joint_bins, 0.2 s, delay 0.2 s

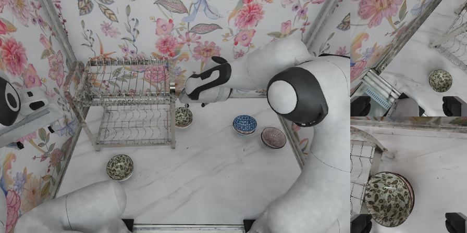R joints 14 22 10 -120 18 149 38, 550 -47 151, 4 26 -97, 26 -94 -24, 78. L joints 24 -58 11 -157 10 99 34, 200 469 386, 0 0 -100, 64 -77 0, 78. Camera -129 54 880, 64 0 -77, 0 -100 0

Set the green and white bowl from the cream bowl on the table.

129 128 127 128 128 128 128 255 128 128 128 128 128 128 128 255
